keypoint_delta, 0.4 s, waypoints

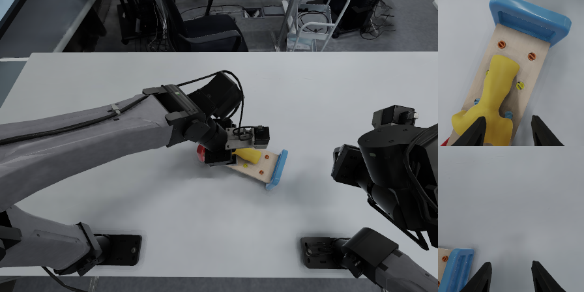R 280 376 141, 20 73 66, 96 -2 -27, 45. L 36 456 175, 47 88 -1, -3 1 -100, 51. Camera 563, -1 92 40, 100 1 0

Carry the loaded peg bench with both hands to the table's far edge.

R500500500496500501504500499 L467480484554479580493464577
